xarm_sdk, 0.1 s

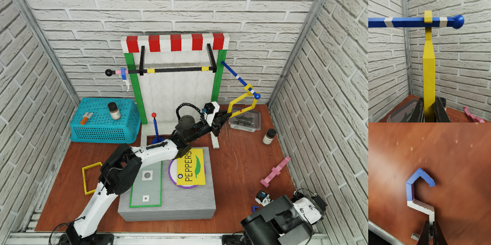R 99 -409 20, 21 16 -96, 66 -75 2, 5. L 419 -233 290, 43 -87 24, -90 -44 0, 12. Camera -115 -57 903, 62 0 -78, 0 -100 1
right.set_servo_cartesian([99.3, -409.3, 20.2, 178.6, -15.4, 42.0])
right.set_gripper_position(48)
left.set_servo_cartesian([419.1, -233.0, 290.2, 0.1, -76.0, 115.9])
left.set_gripper_position(108)

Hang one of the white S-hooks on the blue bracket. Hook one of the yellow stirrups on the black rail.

right.set_servo_cartesian([99.6, -409.3, 20.2, 178.6, -15.5, 42.0])
right.set_gripper_position(0)
left.set_servo_cartesian([419.2, -233.1, 299.9, 0.1, -76.0, 115.9])
left.set_gripper_position(0)
